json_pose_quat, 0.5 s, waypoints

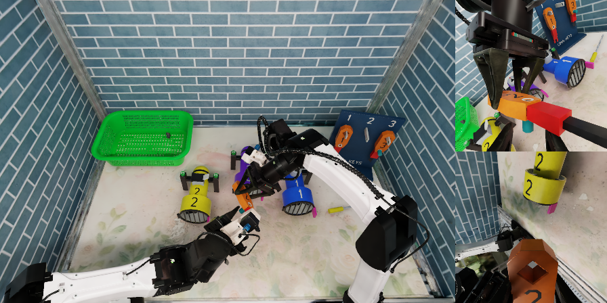R 271 -2 230, -22 72 -66, 12 -65 -75, 40. L 202 9 233, 81 -52 -28, -58 -67 -45, 32. Camera -106 45 886, 63 0 -78, -1 -100 0
{"right": {"position": [0.271, -0.002, 0.230], "rotation": [0.407, -0.905, -0.101, 0.075], "gripper": 0.040}, "left": {"position": [0.202, 0.009, 0.233], "rotation": [0.023, 0.689, -0.404, 0.601], "gripper": 0.032}}

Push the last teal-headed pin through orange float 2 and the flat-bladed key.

{"right": {"position": [0.282, -0.039, 0.232], "rotation": [0.384, -0.919, -0.089, 0.000], "gripper": 0.000}, "left": {"position": [0.194, 0.042, 0.231], "rotation": [0.013, 0.707, -0.400, 0.583], "gripper": 0.033}}
